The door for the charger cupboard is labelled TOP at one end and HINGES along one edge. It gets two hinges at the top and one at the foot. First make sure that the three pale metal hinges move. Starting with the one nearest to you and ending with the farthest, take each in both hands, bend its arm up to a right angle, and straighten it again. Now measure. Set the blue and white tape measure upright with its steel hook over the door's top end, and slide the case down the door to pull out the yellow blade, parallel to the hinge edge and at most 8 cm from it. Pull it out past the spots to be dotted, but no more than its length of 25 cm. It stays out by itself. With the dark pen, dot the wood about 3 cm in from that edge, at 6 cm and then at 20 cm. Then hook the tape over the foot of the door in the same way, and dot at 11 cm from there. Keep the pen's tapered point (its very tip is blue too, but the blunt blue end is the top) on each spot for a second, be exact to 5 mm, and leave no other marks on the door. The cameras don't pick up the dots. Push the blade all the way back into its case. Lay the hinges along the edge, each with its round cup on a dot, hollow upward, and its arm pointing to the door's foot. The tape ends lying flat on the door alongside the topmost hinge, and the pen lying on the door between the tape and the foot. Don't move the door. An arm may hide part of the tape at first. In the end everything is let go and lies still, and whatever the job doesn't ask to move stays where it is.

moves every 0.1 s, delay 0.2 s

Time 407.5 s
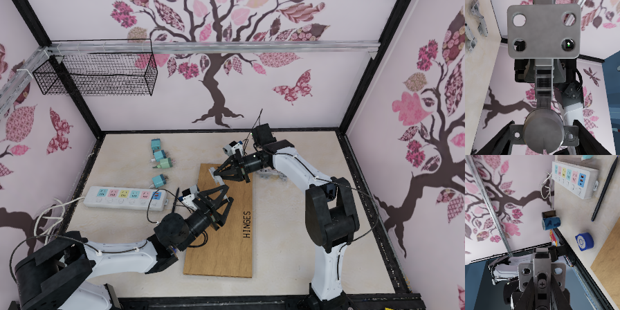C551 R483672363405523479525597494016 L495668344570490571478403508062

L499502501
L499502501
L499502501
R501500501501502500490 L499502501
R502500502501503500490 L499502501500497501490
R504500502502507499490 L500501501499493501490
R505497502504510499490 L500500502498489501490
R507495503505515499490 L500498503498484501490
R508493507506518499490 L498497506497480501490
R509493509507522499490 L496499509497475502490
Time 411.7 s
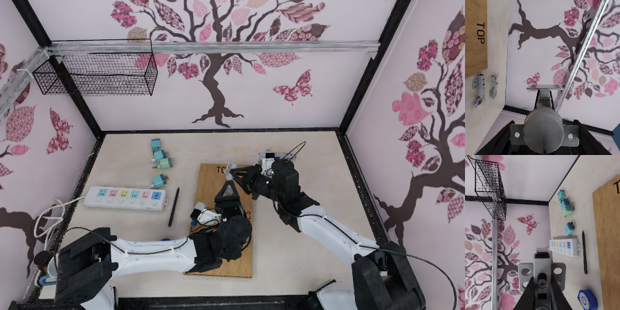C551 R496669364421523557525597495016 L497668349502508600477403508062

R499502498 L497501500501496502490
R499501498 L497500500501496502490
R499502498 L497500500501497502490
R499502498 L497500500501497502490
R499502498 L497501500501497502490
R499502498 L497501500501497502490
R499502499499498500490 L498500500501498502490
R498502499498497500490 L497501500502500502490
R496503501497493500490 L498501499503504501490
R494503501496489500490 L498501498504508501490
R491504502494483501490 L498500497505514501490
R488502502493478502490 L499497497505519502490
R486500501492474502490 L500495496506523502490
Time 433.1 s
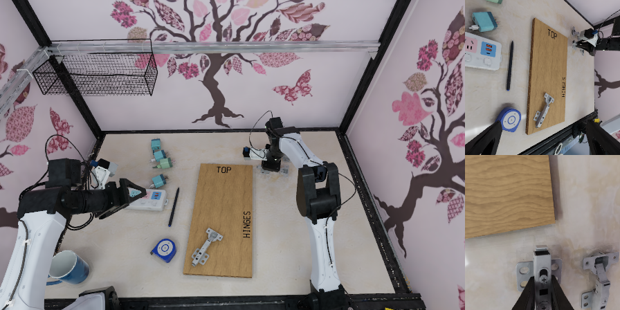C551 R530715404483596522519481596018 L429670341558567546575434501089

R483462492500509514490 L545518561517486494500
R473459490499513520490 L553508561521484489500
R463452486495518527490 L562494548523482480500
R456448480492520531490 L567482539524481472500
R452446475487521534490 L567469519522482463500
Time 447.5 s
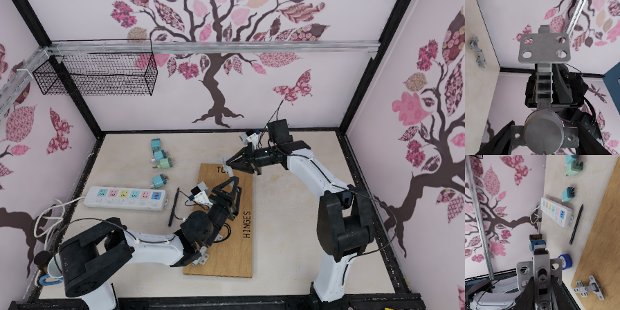C551 R492671373406535498535593509017 L501670355555487582484401496062

R500504484499483502490 L506504484503520505490
R500503485500487502490 L504503485502516505490
R501502487501491502490 L503503487501512504490
R500501490503493502490 L502503488501509504490
R500502492503494502490 L501504490501507503490
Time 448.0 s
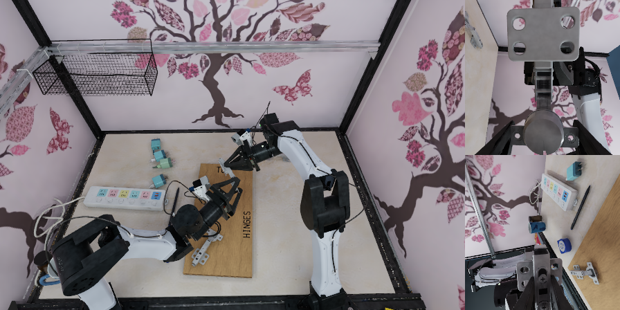C551 R491672371408535481534594511017 L503670353570486570485401496062

R499502494503495503490 L499505492500505503490
R499503495503495503490 L499505493500504503490
R498503496503495503490 L498505494500504503490
R498503496503496503490 L498505494500504503490
R498502496503496503490 L498505494500503503490
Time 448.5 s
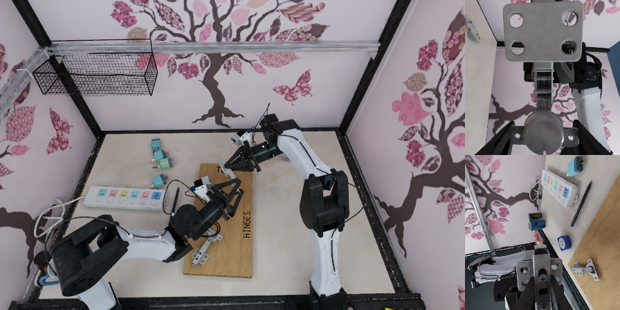C551 R491672370409535479534594511017 L503670352572486568485401496062

R498503496503496503490 L498505494500503503490
R498503496503496503490 L498505494500503503490
R498503496503496503490 L498505494500503503490
R498503496503496503490 L498505494500503503490
R498503496503496503490 L498505494500503503490
R498502497503496503490 L498505495500503503490
R499502498503497502490 L498505496500503503490
R500501500504498501490 L500503498500502502490
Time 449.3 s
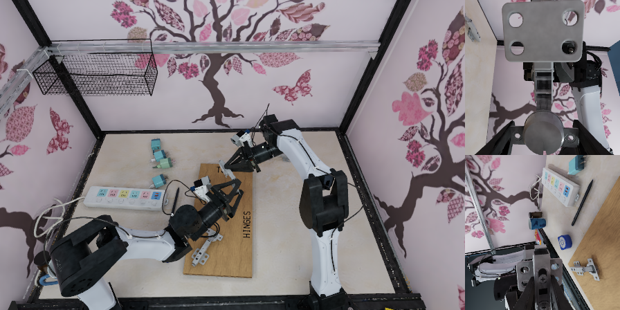C551 R491672369409534478532594511017 L503671351573486567485401496062

R501500500504498501490 L500502498
R501500500504498501490 L500502499
R500500501504499501490
R500499502504499500490
R500499502504499500490
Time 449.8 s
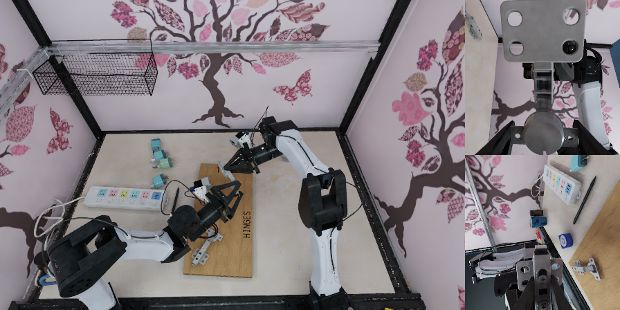C551 R491673369409533477531594511017 L503671350574487566486401496062

R500499502504499500490
R500499502504499500490
R500499502504499500490
R500499502504499500490
R500499502504499500490
R501500502504499500490
R501501502503500500490 L500502500
R501501502 L500502500
R501501502 L500503500499500501529
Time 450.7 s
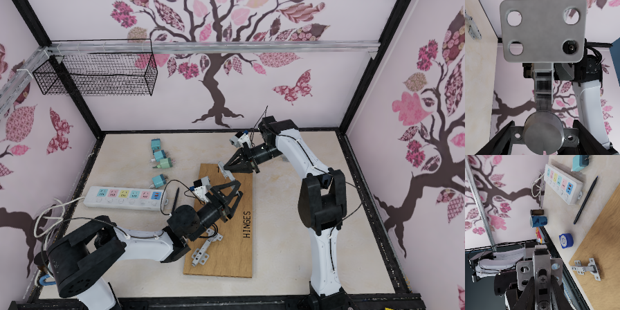C551 R490672369409533476531594512017 L503671350574487566487401495062

R501501502 L500503500499500501529
R501501502 L500502500499500500525
R503500503 L501497498
R504500504 L501493498
R504499504 L501493498502499497500
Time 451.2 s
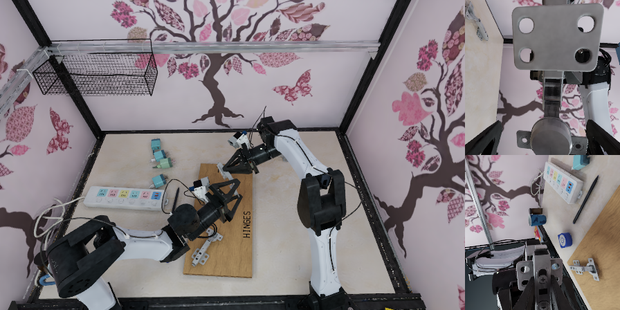C551 R490673368409534475531594515017 L503673351575491566490401498089

R504499504 L497493495502499497500
R504499504 L493494491502499497500
R504499504 L482495481502499496500
R504499504 L473493473502499495500
R505501505501502500490 L476490475503499495500
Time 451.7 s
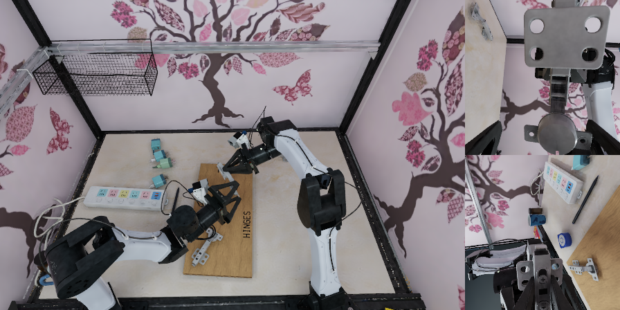C551 R490673368409534475532594515017 L500676349575493566492400499090

R504502505503501500490 L483487482504499494500
R508511507511499496490 L494483491504499493500
R513521510519497493490 L498485494504499494500
R522534515529494487490 L500485496503499494500
R528542518536492484490 L500485496503499494500
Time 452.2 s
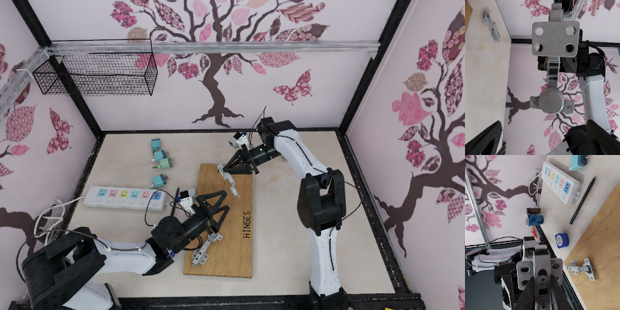C551 R491676368411538476534592521017 L493677343575494566493400499090

R534546521540489481490 L501486497503499494500
R538546522542486479490 L501487497503499494500
R541539524544483477490 L501487497503499494500
R544536525544481476490 L501487497503499494500
R547532525542478474490 L501488497503499494500
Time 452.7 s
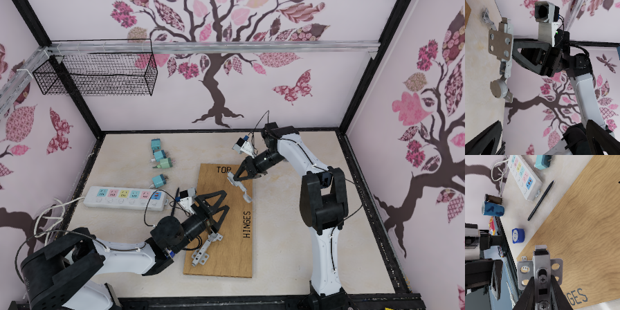C551 R501695373425564484545567558017 L492676343575493566492400499090

R550528525541477473490 L501488497503499494500
R554525526539475471490 L501490497502499495500
R557523525536474470490 L501492498502499496500
R559519526533473468490 L501493498501499496500
R560516526530472467490 L501493498501499497500
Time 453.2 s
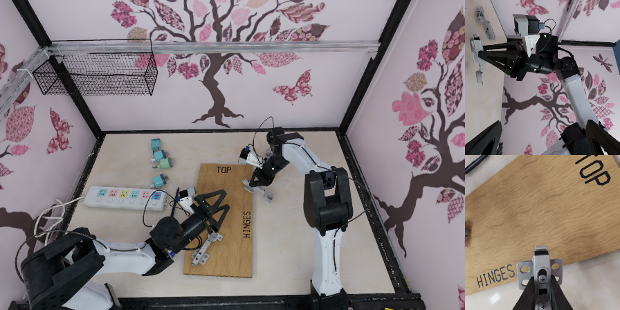C551 R516708378448585496538528588017 L492675343575491566490400497090

R554511523525476470490 L501493497501499497500
R548507520521479473490 L501493497502500496500
R535504517516486481490 L502493497501500497500
R525502515513491487490 L501493498501500497500
R517502513510496491490 L501493498501499497500
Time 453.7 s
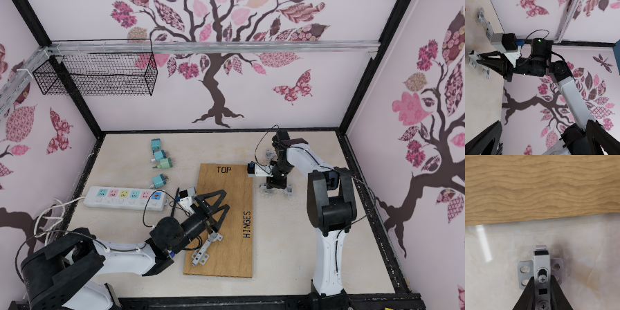C551 R533719382478597507510495599017 L492675343575491566490400497090

R513504512509498494490 L501493498501499497500
R511505512508500495490 L501493498501499497500
R510506511507501496490 L501493498501499497500
R509505511506501496490 L502493498501500497500
R509505511506501497490 L501493498502500497500
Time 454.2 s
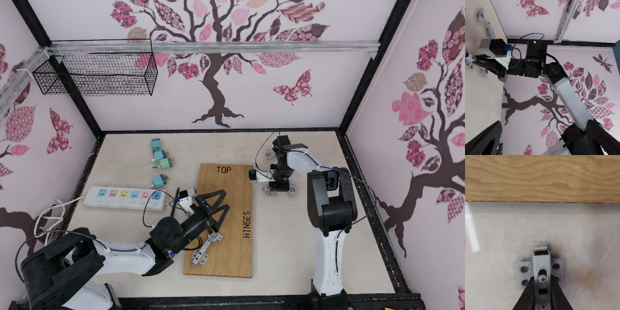C551 R535723383481598510504491599017 L492675343575491566490400497090

R509505509505502496490 L501493499502500497500
R509505508504502496490 L501493499501499497500
R509505508504502496490 L500493499501499497500
R509505508504502496490 L501494499501499497500
R509505508504502496490 L501494499501500497500
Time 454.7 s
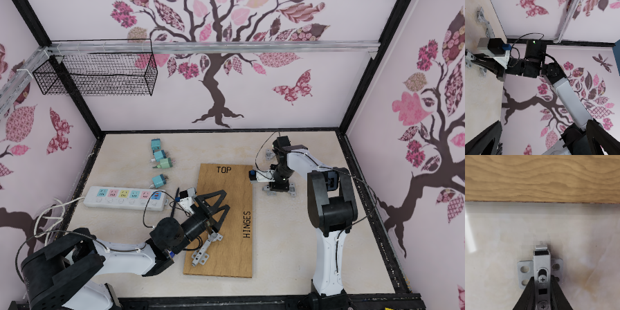C551 R535724383481597512504489599016 L493675342575491566490401497090

R509505508504502496490 L501494499501500497500
R509505509504502496490 L501493499501500497500
R509505509504502496490 L500494499501500497500
R509505509504502496490 L500494499501500497500
R509505508504502496490 L500493499501499497500
R509505508504502496490 L501494499501500497500
R509505508504502496490 L501493499501500497500
R509505508504502496490 L501494499501500497500
R509505508504502496490 L500494499501500497500
R509505508504502496490 L500494499501500497500
R509505508504502496490 L500493499501499497500
R509505508504502496490 L501494499501500497500
R509505508504502496490 L500494499501500497500
R509505508504502496490 L501494499501500497500
R509505508504502496490 L501494499501500497500
R509505508504502496490 L500494499501499497500
R509505508504502496490 L500493499501499497500
R509505508504502496490 L501494499501500497500
R509505508504502496490 L501494499501500497500
R509505508504502496490 L501494499501500497500
R509505508503502496490 L500493499501500497500
R509505508503502496490 L500494499501500497500
R509505508503502496490 L500493499501500497500
R509505508504502496490 L501494499501500497500
R509499510505502497490 L501494499501500497500
R509494511507502497490 L500494499501500497500
R509494511507502497518 L500494499501500497500
R509494511506502497518 L501494499501500497500
R509494511506502497516 L501494499501500497500
R509494509505502497500 L501494499501500497500
R509494508505502497500 L500494499501500497500
R509494507504502496500 L500494499501500497500
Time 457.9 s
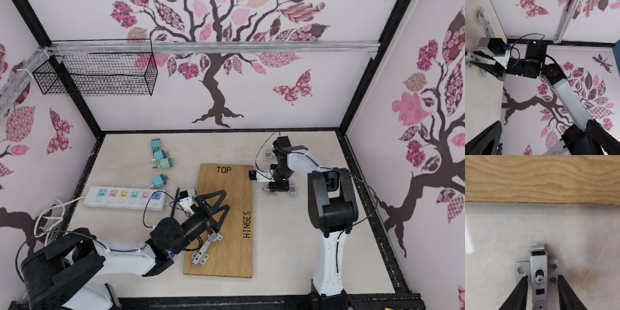C551 R535724384481597514504487599034 L493675342575491566490401497090

R510487506505502497500 L501494499501500497500
R511479505505502497500 L501495499501500497500
R514463502505502497500 L501495499
R516449498505502497500 L501495500
R516450499505502497500 L501496500
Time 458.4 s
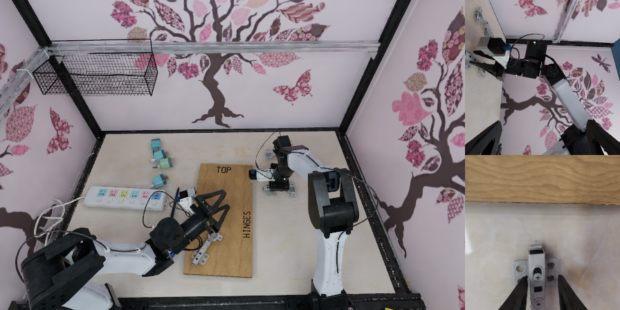C551 R535722384481597515504486599034 L492674342574490566489401497090

R514457500504502497500 L501497500
R512474503502507497500 L501497500
R510487507501511497500 L501497500
R509491516502522499509 L501497500
R507492526503532500509 L501497500
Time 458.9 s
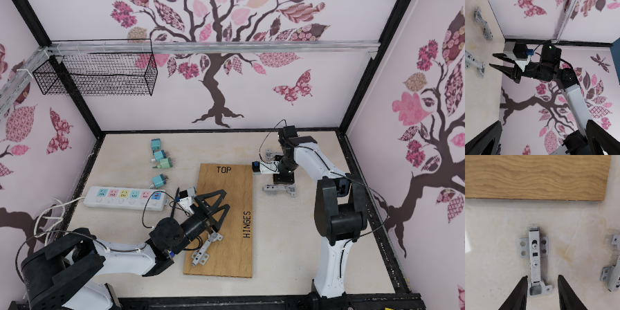C551 R537708383481597518507483598034 L492674342574489566489401497090

R505493533504540502508 L501498500
R504497538504546503500
R502500538504548505500
R500499540505549506500
R500497540507550508500
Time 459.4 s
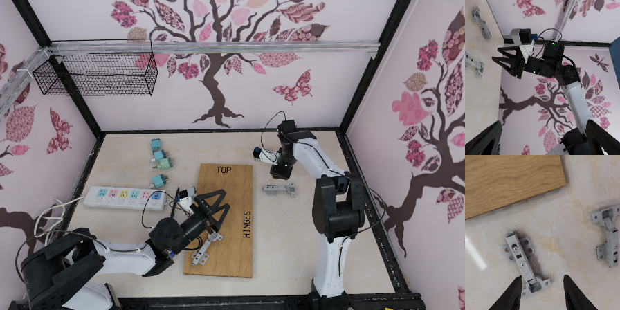C551 R538706392487596526547483587045 L492673342574489566488401496090

R500495542509551509500
R500495541510550510500
R499494542511550511500
R499495541511549512500
R499496541512548513500
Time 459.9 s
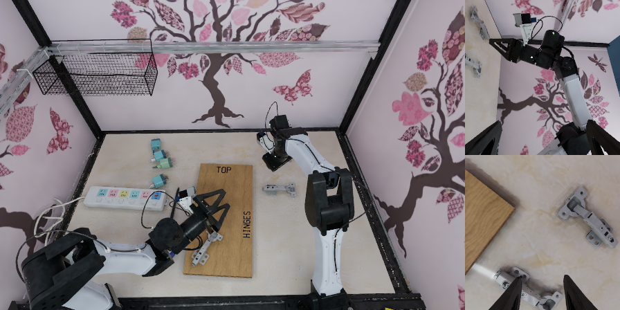C551 R536706401492594534584488553045 L492673342574488566487401496090

R499498537511542512500
R500499533511537510500
R501501528509527506500
R503503525508519503500
R504507524507512501500
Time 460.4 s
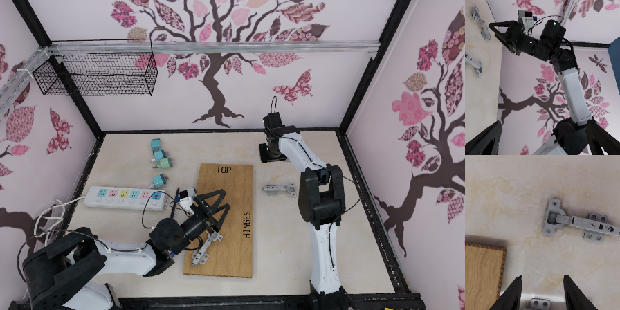C551 R534708409498591540600499508045 L493673342574488566487401496090

R504510523507508499500
R504509522506506498500
R505507521506505498500
R505501519507504498500
R505496518507504498500
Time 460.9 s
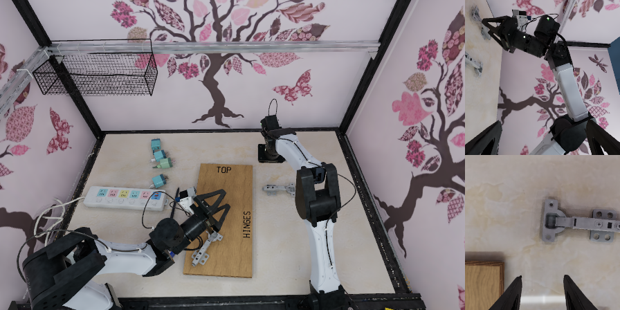C551 R533714412499592539600502498045 L493673342574488566487401496090

R505494517508504498500
R506495517507504498500
R506495516507504498500
R506495516507504498500
R506495516507504498500
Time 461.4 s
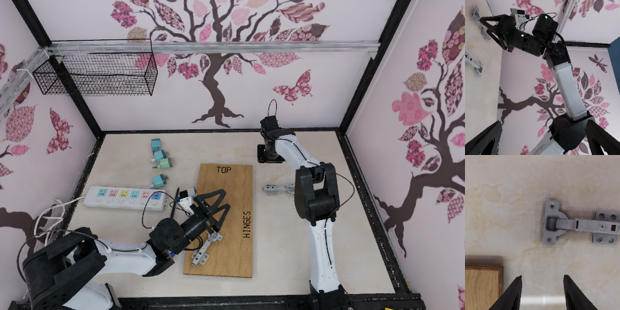C551 R533714412499592540600502498045 L493673342574488566487401496090

R506495516507504498500
R506495515507504498500
R506495515507504498500
R505496513505504498500
R505497511504503498500
R505498510504503498500
R505498509504503498500
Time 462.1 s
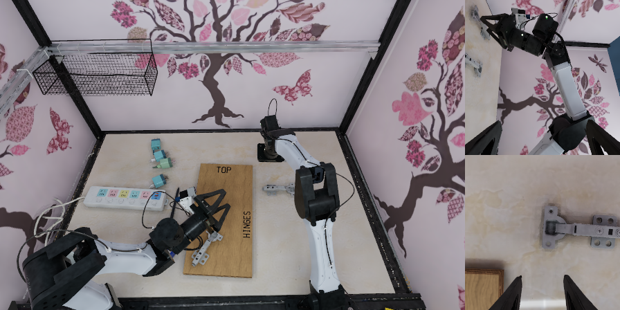C551 R533713414499591542600502497045 L493673342574488566487401496090

R505499509504503498500
R505499509504503498500
R505499509504503498500
R505499508503503498500
R505499508503503498500
R504499507503502498500
R503499507503502499500
R503499507503502499500
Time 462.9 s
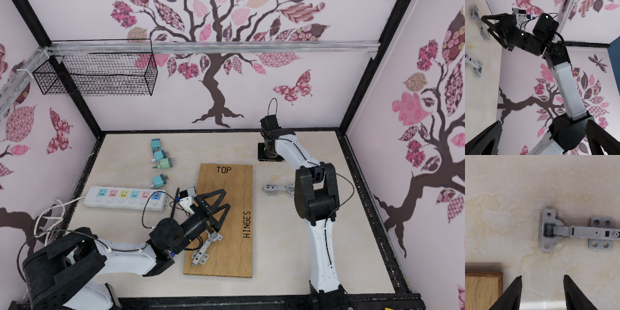C551 R534713414501590543600501496045 L493673342574488566487401496090

R503500507502502499500
R503500506502502499500
R503500506
R503499506502502499500
R503499506502502499500
R504501510502503499500
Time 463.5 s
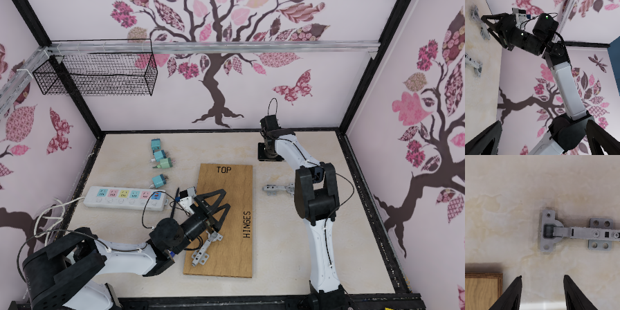C551 R534713415501590544600501496045 L493673342574488566487401496090

R506502513502504499500
R506502512502503499500
R505501507502503499500
R505507508501504499500
R506514511502506499500
R505523513502505499500
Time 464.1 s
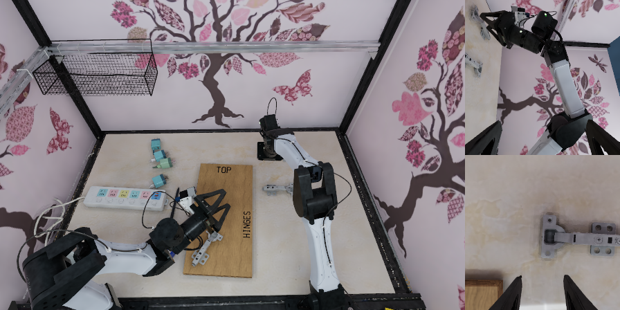C551 R533714417501590544600501495045 L493673342574488566487401496090

R504527513502505499500
R504524514503504499500
R505520514503503499500
R505513513503502499500
R505508511503502499500
